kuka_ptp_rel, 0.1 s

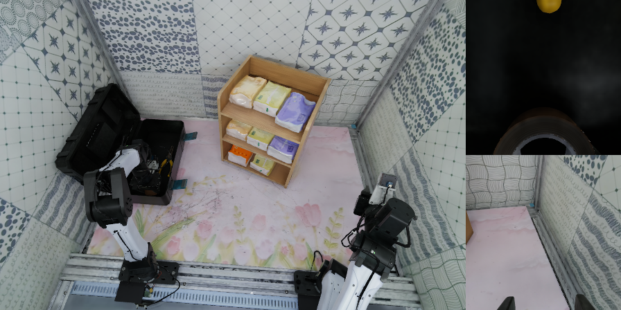R joints -32 29 45 -35 -9 -13, 218 -403 294, 87 -36 -34, -32 -93 17, 45. L joints 12 104 69 -58 0 13, 299 368 40, -7 -1 -100, -3 -100 2, 56. Camera -138 0 959, 57 4 -82, 7 -100 0

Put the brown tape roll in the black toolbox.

R: GRIP(44.8)
L: PTP_REL {A1 -0.02, A2 -0.05, A3 0.29, A4 -0.35, A5 0.00, A6 -0.01}
L: GRIP(70.2)
